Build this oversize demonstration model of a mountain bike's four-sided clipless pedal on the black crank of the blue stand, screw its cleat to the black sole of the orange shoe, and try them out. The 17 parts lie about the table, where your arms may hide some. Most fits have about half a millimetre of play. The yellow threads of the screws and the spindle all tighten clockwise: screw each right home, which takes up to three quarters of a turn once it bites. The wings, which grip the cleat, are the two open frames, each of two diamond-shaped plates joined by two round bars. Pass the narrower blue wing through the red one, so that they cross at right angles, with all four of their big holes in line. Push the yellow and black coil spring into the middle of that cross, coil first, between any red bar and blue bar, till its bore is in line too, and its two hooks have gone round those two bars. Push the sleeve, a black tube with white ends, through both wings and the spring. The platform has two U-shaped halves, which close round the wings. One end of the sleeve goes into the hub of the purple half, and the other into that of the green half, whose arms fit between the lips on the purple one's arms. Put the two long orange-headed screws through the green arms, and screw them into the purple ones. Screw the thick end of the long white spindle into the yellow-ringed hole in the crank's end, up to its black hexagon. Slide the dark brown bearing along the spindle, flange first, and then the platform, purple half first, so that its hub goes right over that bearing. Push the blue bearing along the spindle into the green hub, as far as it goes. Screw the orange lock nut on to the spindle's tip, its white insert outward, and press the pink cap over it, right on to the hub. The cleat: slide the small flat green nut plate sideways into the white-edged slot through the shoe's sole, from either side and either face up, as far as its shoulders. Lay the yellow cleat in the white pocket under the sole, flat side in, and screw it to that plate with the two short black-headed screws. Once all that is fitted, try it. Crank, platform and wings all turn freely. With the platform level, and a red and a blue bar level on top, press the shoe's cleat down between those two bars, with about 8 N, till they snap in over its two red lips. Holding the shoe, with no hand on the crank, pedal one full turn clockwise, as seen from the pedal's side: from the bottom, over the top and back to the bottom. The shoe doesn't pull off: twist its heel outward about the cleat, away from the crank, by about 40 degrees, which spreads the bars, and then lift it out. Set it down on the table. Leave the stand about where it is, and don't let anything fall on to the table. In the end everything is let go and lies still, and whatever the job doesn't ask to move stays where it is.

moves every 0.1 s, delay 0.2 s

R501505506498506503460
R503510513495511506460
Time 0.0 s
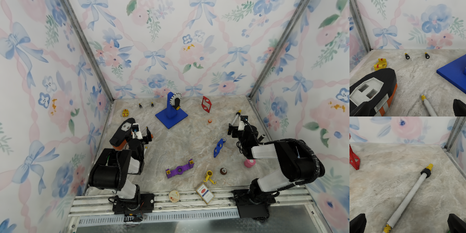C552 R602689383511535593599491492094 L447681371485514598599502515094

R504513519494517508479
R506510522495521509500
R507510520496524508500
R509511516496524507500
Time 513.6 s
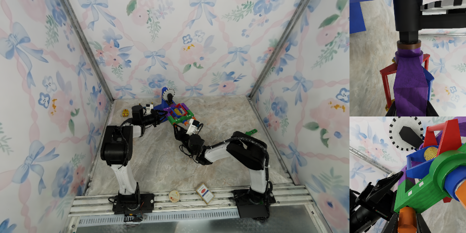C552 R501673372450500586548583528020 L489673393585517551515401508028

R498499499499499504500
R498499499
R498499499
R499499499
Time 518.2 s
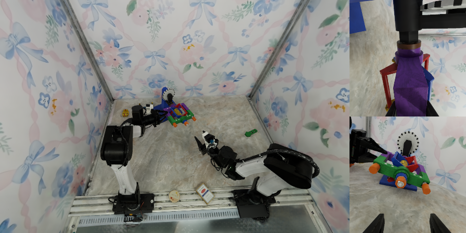C552 R535670355449501586584477549052 L489673393585517551515401508028

R504497499
R503498499
R501498500
hold
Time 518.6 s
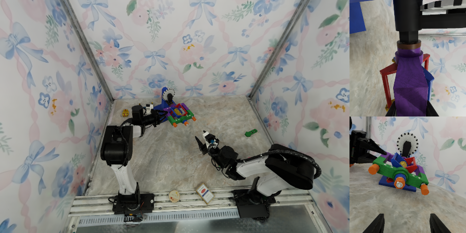C552 R535670354449500586584476549052 L489673393585517551515401508028

R505499498504501494500
R510500496508501487500
R512501496511501481500
R511501498513501478500
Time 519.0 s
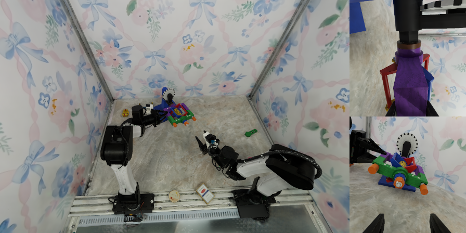C552 R536670354449500586583474549052 L489673393585517551515401508028

R506500502514500476500
R502500505514500475500
R499500509514500475500
R496503511514500474500
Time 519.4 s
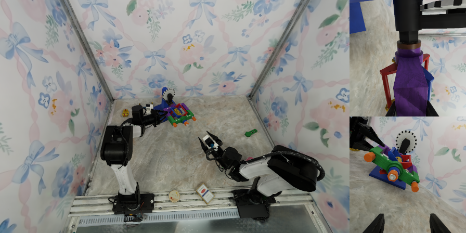C552 R540670354450500587576452544052 L489673393585517551515401508028

R494504514513500474500
R492502515514500474500
R492499515515500475500
R492500515515500475500
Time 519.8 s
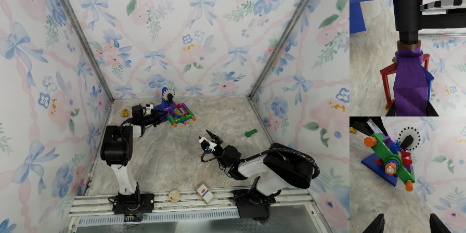C552 R541672357450501587561429536052 L489673393585517551515401508028

R493502516514500475500
R494501516515500475500
R494501516515500475500
R494502516515500475500
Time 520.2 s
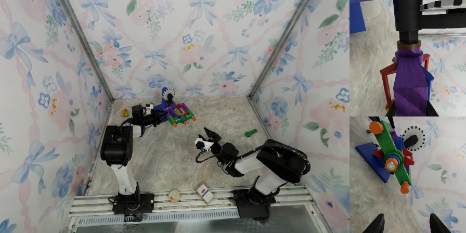C552 R540673361450500587542413524052 L489673393585517551515401508028

R494503516514500475500
R495503516514500475500
R495504516514500475500
R495505516514499475500
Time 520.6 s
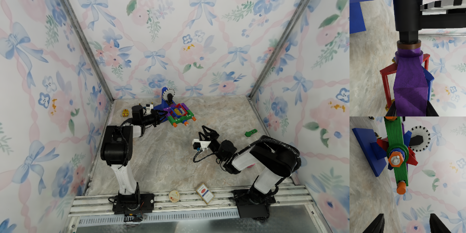C552 R539674366451500587520403511052 L489673393585517551515401508028

R496506517514499475500
R496506517514500475500
R495506517515500475500
R495506517514500475500
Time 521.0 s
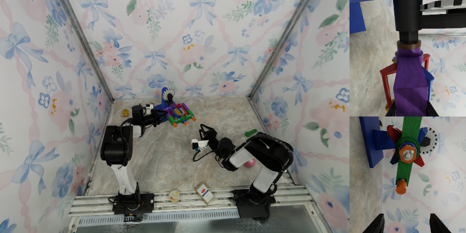C552 R540675370451500587497400498052 L489673393585517551515401508028

R495505513511499481500
R495503512508499486500
R493503512506499490500
R493504513504500492500
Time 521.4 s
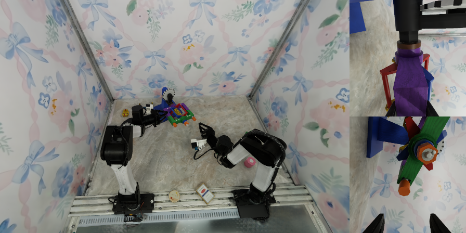C552 R539677375450499587476404486052 L489673393585517551515401508028

R493505513503500493500
R494506512502500494500
R494508512502500494500
R494510512501500494500
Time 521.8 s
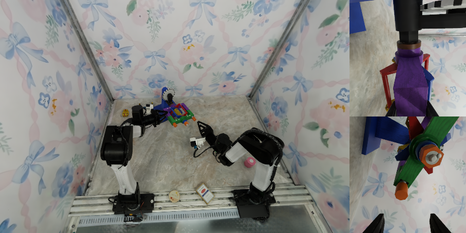C552 R538676378450497586470407480052 L489673393585517551515401508028

R495510509500500495500
R496508506499500496500
R497508504
R497508504
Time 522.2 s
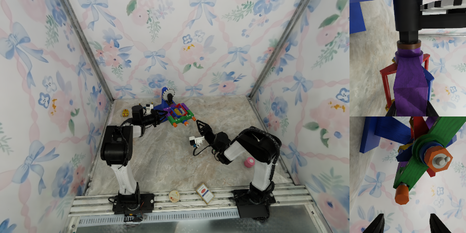C552 R537676380450497586467408477052 L489673393585517551515401508028

R497508504
R497508504
R498507503
R499507502
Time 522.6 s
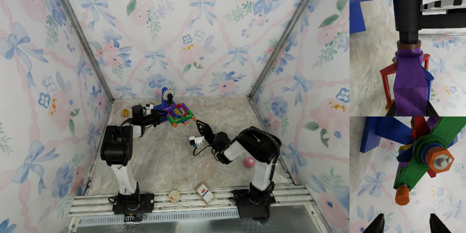C552 R537676380450497586466409477052 L489673393585517551515401508028

R499506501
R500503501
hold
hold
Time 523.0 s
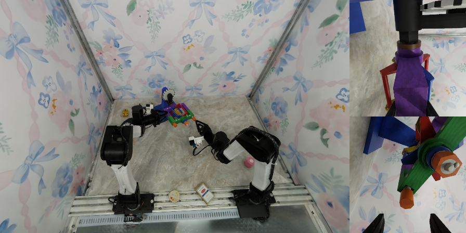C552 R536678381450500586464409479052 L489673393585517551515402508028

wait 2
R497499505
R494499510
R494499510
R495501509
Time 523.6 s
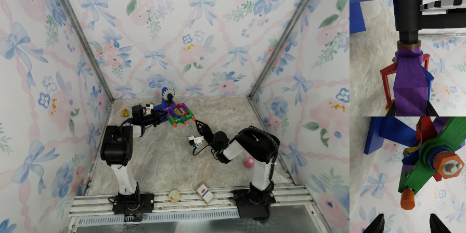C552 R536678382450499586464409479052 L489673393585517551515402508028

R496503507
R495503507
R495503506
R496502506
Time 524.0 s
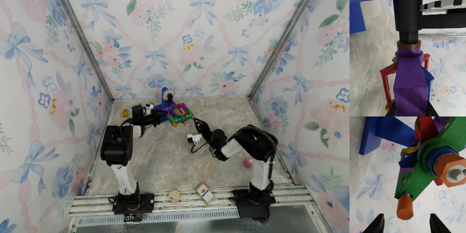C552 R534677385450499586465409478052 L489673393585517551515402508028

R495502507
R496502506
R497502504
R499503502
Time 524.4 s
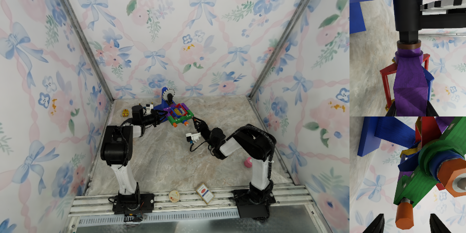C552 R532677387450499586465409478052 L489673393585517551515402508028

R500503501
R500502500
hold
hold
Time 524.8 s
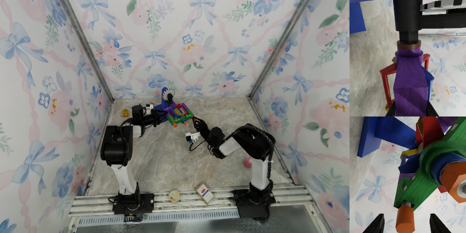C552 R532678387450499586464409478052 L489673393585517551515402508028

hold
R500501500500499500495
R500500500500499500495
R500500500500499500495
R500500500500500500495
R500500500500500500495
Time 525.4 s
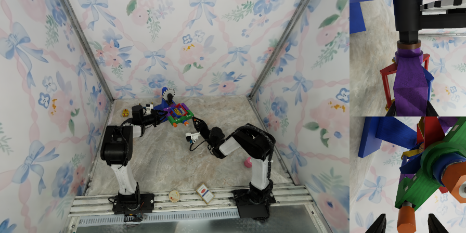C552 R532678388449499586464409478047 L489673393585517551515402508028

R500500500500500500495
R500500500500500500495
R500500500500500500495
R500500500500500500495
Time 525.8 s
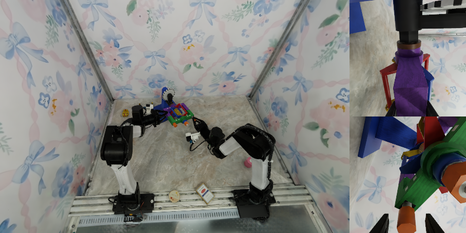C552 R532678388449499586464409478040 L489673393585517551515402508028

R500500500500500500495
R500500500500500500495
R500500500500500500495
R500500500500500500495
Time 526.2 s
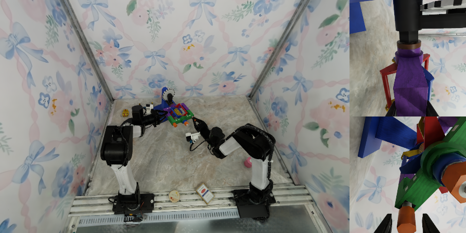C552 R532678388449499586464409478033 L489673393585517551515402508028

R500500500500500500495
R500500500500500500495
R500500500500500500495
R500500500500500500495
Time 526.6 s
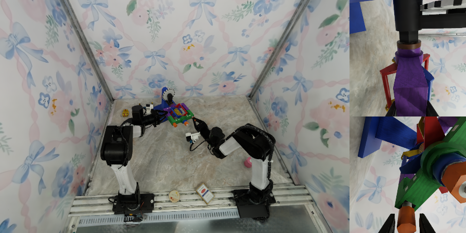C552 R532678388449499586464409478026 L489673393585517551515402508028

R500500500500500500495
R500500500500500500495
R500500500500500500495
R500500500500500500495
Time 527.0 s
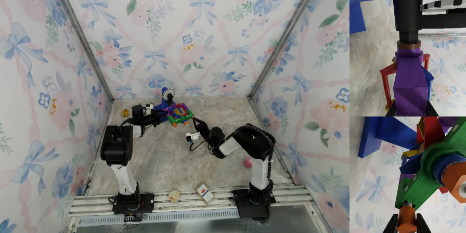C552 R532678388449499586464409478020 L489673393585517551515402508028

R500500500500500500495
R500500500500500500508
hold
hold
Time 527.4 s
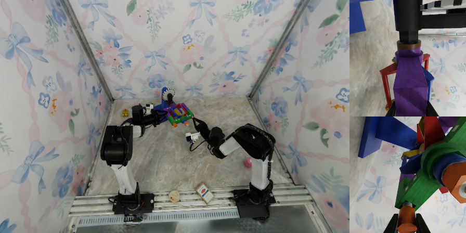C552 R532678388449500586464409478019 L489673393585517551515402508028

hold
R499500502
R498499504
R498499503
R499499503
R499499503
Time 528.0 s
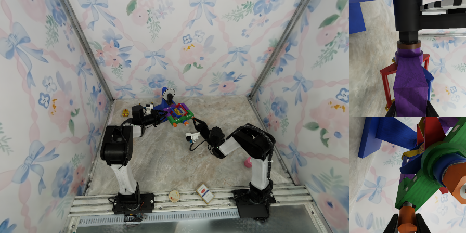C552 R532678388449500586464409478019 L489673393584517551515402508028

R499499503
R499499503
R499499503
R499499503
R499499503
R499499503
R499499503
R499499503
R499499503
R499499502
R499499503489500521500
R498499503479499541500
R498499503469498558500
R498499503465498567500
R498499504462497572500
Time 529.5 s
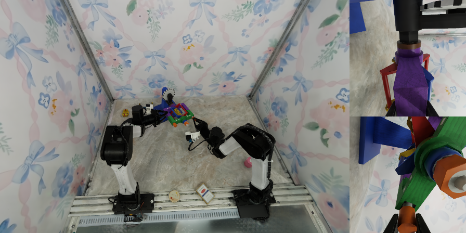C552 R532678388449499586482402489020 L489673393584517551515402508028

R498499504461497575500
R498500503460497576500
R498500503460497576500
R498500503460497576500
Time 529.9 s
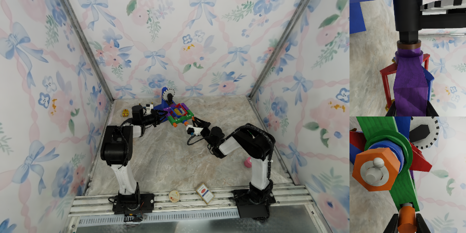C552 R532679388449499586544414525020 L489673393584517551515402508028

R498500503460497576500
R498500503460497577500
R498500503460497577500
R498500503460497577500
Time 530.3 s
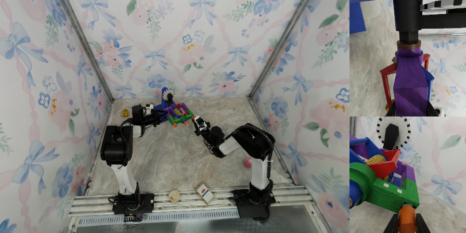C552 R531679388449498586584476549020 L489673393584517551515402508028

R497500503460497576500
R497500502460497576500
R497500503460497576500
R497500503460497576500
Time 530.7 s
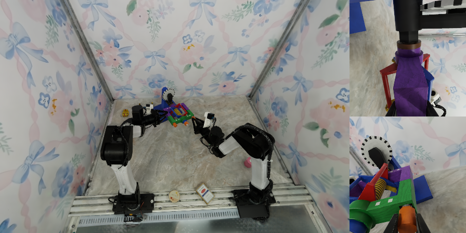C552 R531679389450498587572554543020 L489673393584517551515402508028

R497500502460497576500
R497500502460497576500
R497499502461497576500
R497499502472497555500
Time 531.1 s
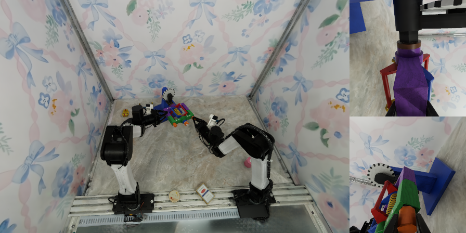C552 R530679389451499587515598510020 L489673393584517551515402508028

R497499502482498534500
R497499501491499518500
R497499501495499509500
R497499501498499505500
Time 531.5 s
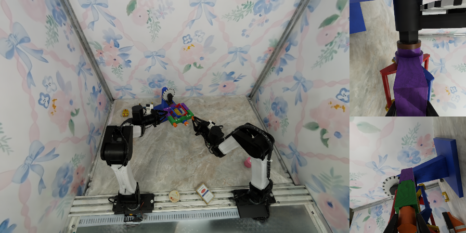C552 R530678389451500587467592482020 L489673393584517551515402508028

R497499501
R497499501
R497499501
R497499501
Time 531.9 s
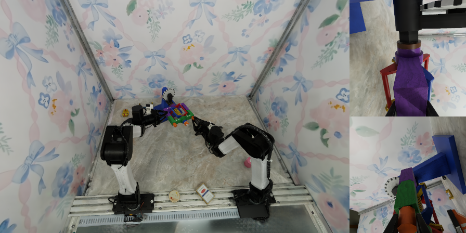C552 R530678389451500587462590479020 L489673393584517551515402508028

R497499501
R497499501
R497499501
R497499501
R497499501500500501521
R497499501500500501521
R498499500500500500512
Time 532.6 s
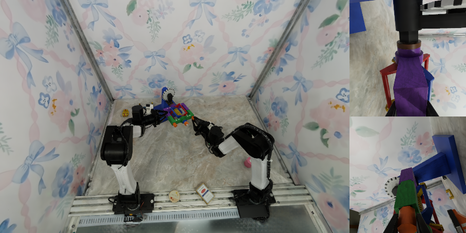C552 R530678389451500587461590479023 L489673393584517551515402508028

R500502497
R501503496
R501502497
R502502497510501480500
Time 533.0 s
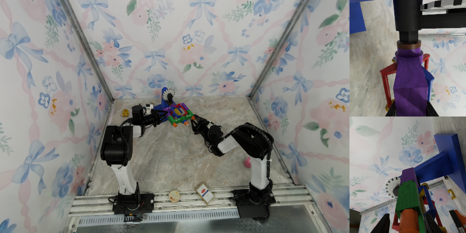C552 R529678390451499587461590479039 L489673393584517551515402508028

R502501497520502460500
R502500498529502443500
R502499499535503434500
R501499499537503430500
R501498498538502428500
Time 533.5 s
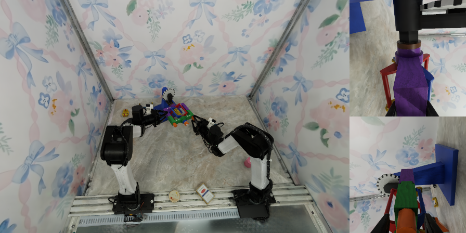C552 R530679390451500587492600496039 L489673393584517551515402508028

R501498498539503427500
R501498498539503426500
R501498498539503426500
R502498498539503426500
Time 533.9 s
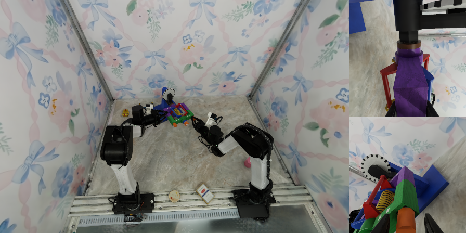C552 R530679390450499587554578531039 L489673393584517551515402508028

R502498498539503426500
R502497498540503426500
R501497499529502446500
R501496499519501466500
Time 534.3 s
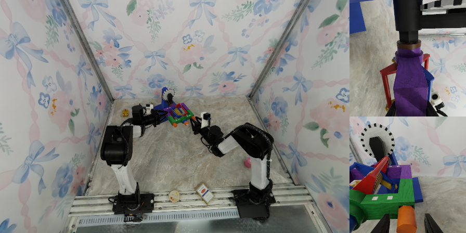C552 R530680390450499587586511550039 L489673393584517551515402508028

R501496499510501483500
R501496499506500491500
R501496498503500496500
R501496499502500498500
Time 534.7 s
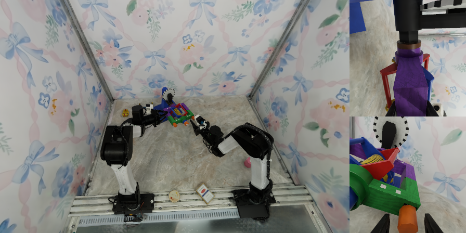C552 R531680390450500587583471548039 L489673393584517551515402508028

R500496498
R500495499
R500495499
R500495500
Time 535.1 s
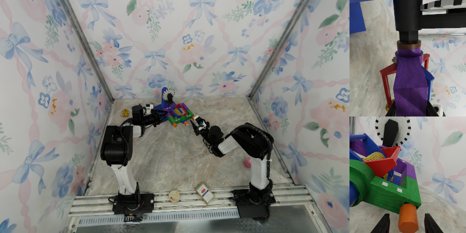C552 R531680390450500587582467547039 L489673393584517551515402508028

R500494500
R500495500
R500496500
hold
hold
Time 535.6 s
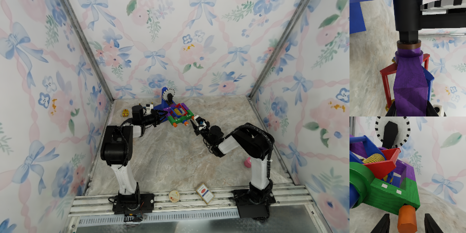C552 R531679390450499587582467547039 L489673393584517551515402508028

hold
R500500500500500501495
R500500500500500501495
R500500500500500501495
R500500500500500501495
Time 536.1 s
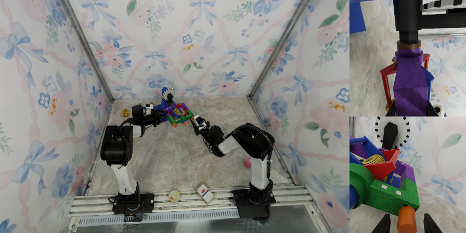C552 R531679390450499587582467547037 L489673393584517551515402508028

R500500500500500500495
R500500500500500500495
R500500500500500500495
R500500500500500500495
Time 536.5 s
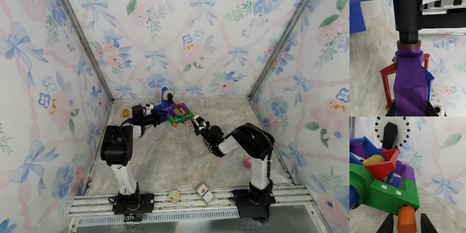C552 R531679390450499587582468547030 L489673393584517551515402508028

R500500500500500500495
R500500500500500500495
R500500500500500500495
R500500500500500500495
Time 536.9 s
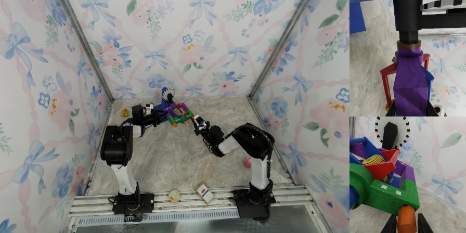C552 R531679390450499587582468547023 L489673393584517551515402508028

R500500500500500500495
R500500500500500500495
R500500500500500500495
R500500500500500500508
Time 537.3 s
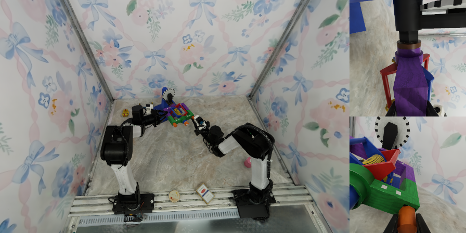C552 R531679390450499586582468547020 L489673393584517551515402508028

hold
hold
hold
R500500500492499517500
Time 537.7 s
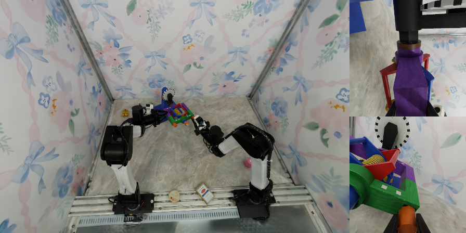C552 R531679390450499586582468547020 L489673393584517551515402508028

R500500500483499534500
R500500500476498548500
R500500500472498555500
R500500501470498558500
R500500501469498560500
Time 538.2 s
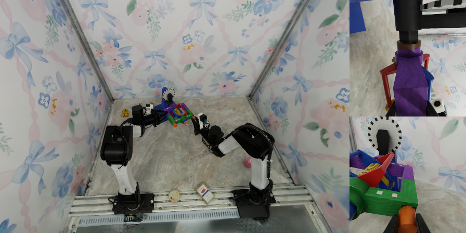C552 R531679389450499587587500550020 L489673393584517551515402508028

R500500501468498561500
R500500501468498562500
R500500501467498563500
R500500501467498564500
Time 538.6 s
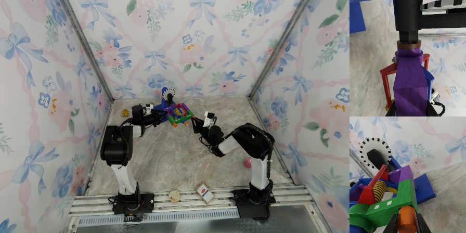C552 R530679389450499587570559541021 L489673393585517551515402508028

R501500501476499546500
R501500501485499529500
R501500501492500515500
R500500501496500509500
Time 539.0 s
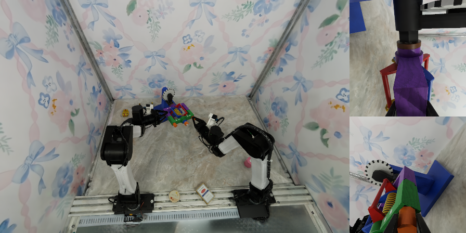C552 R530679389450499587530594518020 L489673393585517551515402508028

R499500501497500505500
R500500501498500504500
hold
hold
